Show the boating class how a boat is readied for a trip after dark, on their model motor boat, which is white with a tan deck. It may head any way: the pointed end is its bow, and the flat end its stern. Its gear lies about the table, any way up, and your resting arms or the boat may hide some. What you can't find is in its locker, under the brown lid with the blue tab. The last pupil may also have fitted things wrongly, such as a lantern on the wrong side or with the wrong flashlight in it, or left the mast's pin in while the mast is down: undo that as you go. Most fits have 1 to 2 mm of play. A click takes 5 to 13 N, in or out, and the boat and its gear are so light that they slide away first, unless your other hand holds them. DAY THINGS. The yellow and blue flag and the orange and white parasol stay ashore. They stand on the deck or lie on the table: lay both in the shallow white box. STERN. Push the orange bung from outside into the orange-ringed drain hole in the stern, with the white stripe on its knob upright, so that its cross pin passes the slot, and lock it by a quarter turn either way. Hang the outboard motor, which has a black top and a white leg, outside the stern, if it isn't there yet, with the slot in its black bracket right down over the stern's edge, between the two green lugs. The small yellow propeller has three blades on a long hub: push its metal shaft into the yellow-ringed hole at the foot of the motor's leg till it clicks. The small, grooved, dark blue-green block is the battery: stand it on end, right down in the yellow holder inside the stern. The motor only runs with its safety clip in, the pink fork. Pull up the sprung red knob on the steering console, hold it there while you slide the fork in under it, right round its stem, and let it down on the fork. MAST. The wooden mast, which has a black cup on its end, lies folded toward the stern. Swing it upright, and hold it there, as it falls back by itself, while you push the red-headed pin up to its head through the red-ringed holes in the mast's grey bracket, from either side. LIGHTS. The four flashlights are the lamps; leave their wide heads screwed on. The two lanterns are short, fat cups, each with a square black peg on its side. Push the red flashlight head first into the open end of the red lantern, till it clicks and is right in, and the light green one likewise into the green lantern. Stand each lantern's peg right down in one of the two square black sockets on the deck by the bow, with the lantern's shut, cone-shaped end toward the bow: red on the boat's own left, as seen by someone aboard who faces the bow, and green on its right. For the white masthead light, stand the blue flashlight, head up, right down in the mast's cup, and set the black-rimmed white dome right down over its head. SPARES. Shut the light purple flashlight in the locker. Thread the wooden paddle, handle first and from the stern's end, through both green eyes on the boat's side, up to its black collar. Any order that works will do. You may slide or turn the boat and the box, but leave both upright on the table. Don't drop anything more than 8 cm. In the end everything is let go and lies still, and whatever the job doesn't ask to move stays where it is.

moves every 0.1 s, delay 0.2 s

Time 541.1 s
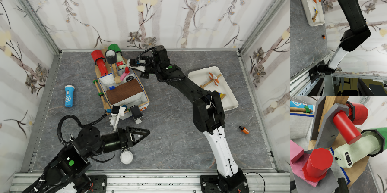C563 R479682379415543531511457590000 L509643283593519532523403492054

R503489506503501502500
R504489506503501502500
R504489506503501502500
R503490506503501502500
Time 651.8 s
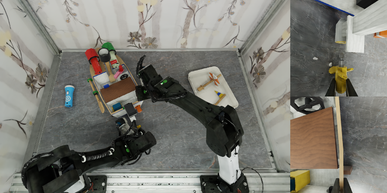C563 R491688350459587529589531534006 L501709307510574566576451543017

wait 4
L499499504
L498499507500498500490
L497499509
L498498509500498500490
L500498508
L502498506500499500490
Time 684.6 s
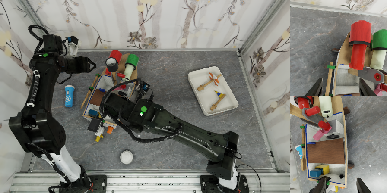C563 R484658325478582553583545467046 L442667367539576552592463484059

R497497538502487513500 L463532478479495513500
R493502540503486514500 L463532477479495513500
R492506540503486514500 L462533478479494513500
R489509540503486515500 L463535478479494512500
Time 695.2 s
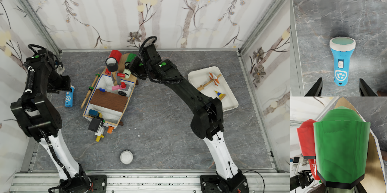C563 R480674379433565537563575481037 L404697350496600508599503512059

R499500497502501500490
R499500497
R500500496502501499490
R501499492500500498490
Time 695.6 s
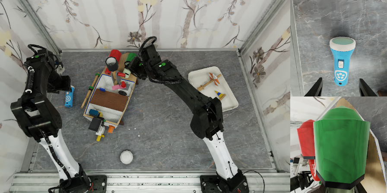C563 R480674380433564538563576483037 L404697350496600508599503512059

R501499490
R502498489498500498490
R502498489497500498490
R502498488496500498490
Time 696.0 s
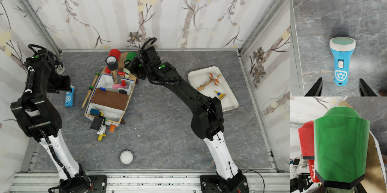C563 R479675381433562541562577486037 L404697350496600508599503512059

R502498488496500498490
R502498489496500498490
R502498489496500498490
R500498490496499499490
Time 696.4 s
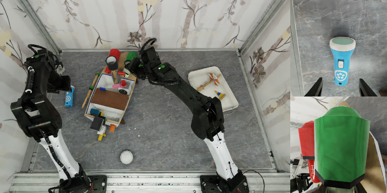C563 R480675381434562542563576486037 L404697350496600508599503512059

R499498490496499499490
R499498492497499500490
R498499494
R498499495
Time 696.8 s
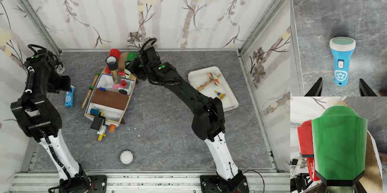C563 R480675380435564542564575485037 L404697350496600508599503512059

R497499496
R498500496
R498500497
R498500497
R498500498
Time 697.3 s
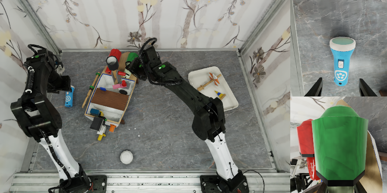C563 R481674380436564541564575484037 L404697350496600508599503512059

hold
R499500499499499501514
R499500499499499501511
R499500499499499501510
R497495503503499502500
R496493506505499502500
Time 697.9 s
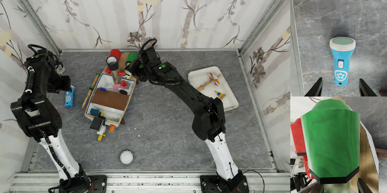C563 R481676378436567538565573480048 L404697350496600508599503512059

R496493506505499502500
R497493506505500501500
R497493506505500501500
R498494505504500501500
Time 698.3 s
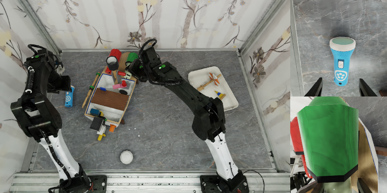C563 R481676378436567538565574480048 L404697350496600508599503512059

R499496504503500501500
R499497503
hold
hold
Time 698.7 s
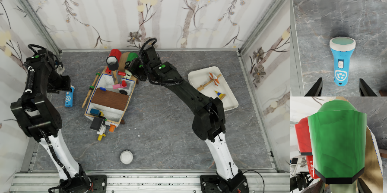C563 R480675379435565540564575482048 L404697350496600508599503512059

hold
L501511500501500500500
L502519501
L504525500502500501500
L503522502
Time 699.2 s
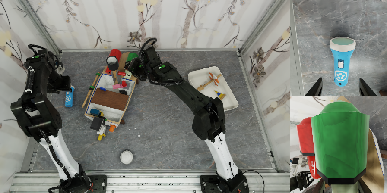C563 R480674379434564540563575483048 L404699350496600507599503512059

L501513503504500501500
R500502500 L499506506504499501500
R500502500 L500504506504499501500
R500502500 L500506504503499501500
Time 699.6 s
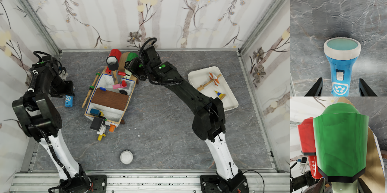C563 R480674379434564540563576483048 L405706349497600507599502512059

R501503500 L501509501
R501504499 L501510501
R501504499 L501510501
R500504499 L501510501
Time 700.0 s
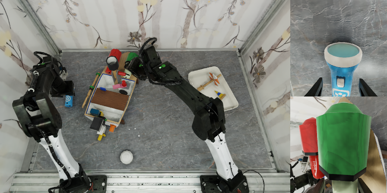C563 R480674379434564540563576483047 L404708350496600509599503512059

R500504499 L502509500
R501504499 L502507499
R501504499 L502506498
R501503499 L502506498
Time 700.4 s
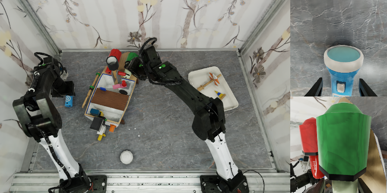C563 R480674379434564540563576483047 L404709351496599510599503512059

R501503499 L502506497
R501503499 L502506497
R501503499 L502505498
R500503499 L502503499
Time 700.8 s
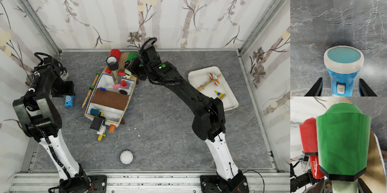C563 R480674379434564540563576483047 L404710350496599510599503512059

R500503499
R500502500
R501502500
hold
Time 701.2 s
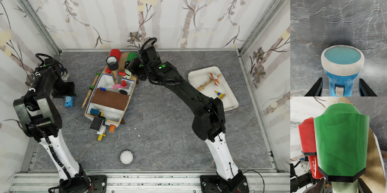C563 R480674379434564540563576483047 L405711350496599510599503513059

hold
L499500500500500500460
L500500500500500500460
L500500500500500500460
L500500500500500500464
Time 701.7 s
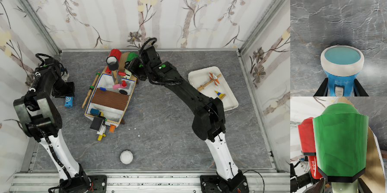C563 R480674379434564540563575483047 L405711350496599510599503513039

L500500500500501500464
L500500500500500500464
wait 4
R510494497 L501485500
R521487494 L501471499
R526477491 L506457498505501500490
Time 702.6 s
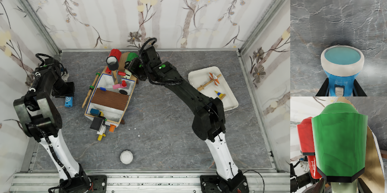C563 R480675379435565540564575483047 L405711350496599510599503513037

R530463491503500501500 L510447497509502500490
R526464493504500502500 L512447496511502500490
R527460488504499502500 L519438495517504499490
R529457481504498502500 L526435495521505498490
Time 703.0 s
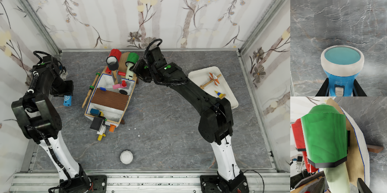C563 R488674376437567539565573480047 L406704349495599511599503513037

R521462485504498502500 L529437497523505497490
R512468491504498502500 L529438503524505498490
R503479498504497502500 L525445508523505498490
R500490498502497501500 L524450508522504497490
